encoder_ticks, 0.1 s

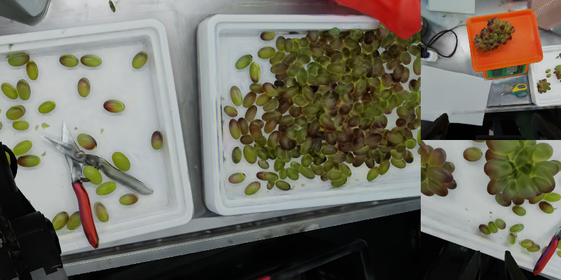R joints 15 93 55 -53 0 -19, 250 -143 112, -3 0 -100, 56 -83 -1, 28. L joints 13 78 99 -84 7 11, 275 254 385, 47 -1 -88, 0 -100 2, 93. Camera 377 -51 1054, -4 -38 -92, -4 -92 39
2222,3111,2674,1444,2043,1828,28,2198,2930,3174,1088,2125,2173,93

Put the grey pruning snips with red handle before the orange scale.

2118,3087,2669,1441,2052,1836,29,2198,2930,3174,1088,2125,2173,93
